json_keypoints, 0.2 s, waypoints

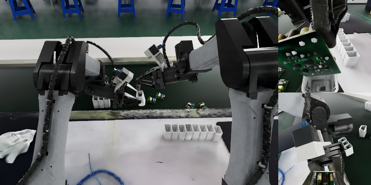R 422 0 177, 11 96 -27, 91 -20 -36, 29. L 411 6 100, -12 -97 -21, -99 13 1, 35. Camera -109 11 573, 76 -1 -65, -2 -100 -1
{"right": {"points": [408.9, -114.7, 209.4, 399.3, 5.2, 186.1, 444.3, -4.8, 168.2]}, "left": {"points": [426.2, 122.3, 126.0, 383.9, 9.5, 100.6, 438.6, 2.6, 100.2]}}

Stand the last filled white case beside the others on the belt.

{"right": {"points": [410.9, -116.3, 192.7, 404.2, 2.8, 167.4, 442.8, -6.4, 150.6]}, "left": {"points": [426.0, 122.3, 126.0, 386.7, 9.2, 100.7, 435.3, 3.0, 100.2]}}
